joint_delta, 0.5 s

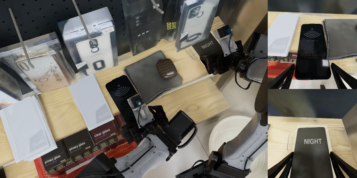R joints -44 107 45 10 -34 -37, 349 -447 14, 75 6 -65, 7 -100 -1, 94. L joints -71 123 72 -25 -46 -70, 252 -109 5, 73 8 -67, 10 -100 -1, 93. Camera 51 -4 801, 34 -15 -93, -41 -91 0

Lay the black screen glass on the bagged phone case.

R500503498503506513482 L500501500500497500477
